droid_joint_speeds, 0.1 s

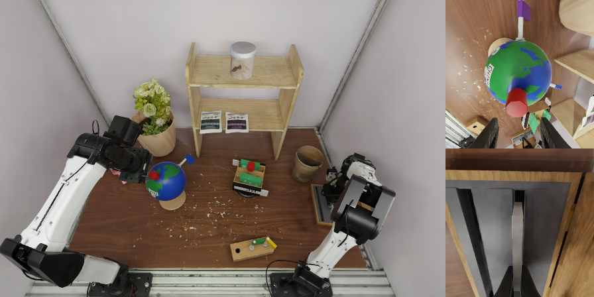R joints -32 108 75 -56 0 -27, 289 -487 33, -1 0 -100, -9 -100 0, 6. L joints -17 82 97 -82 4 -97, 284 206 272, 34 -18 -92, 91 -17 37, 47. Camera -125 -42 883, 64 0 -77, 0 -100 0

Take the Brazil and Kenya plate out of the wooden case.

[0.01, -0.09, 0.34, -0.42, 0.01, 0.01, 1.00, 0.00, 0.00, 0.00, 0.00, 0.00, 0.00, 0.49]
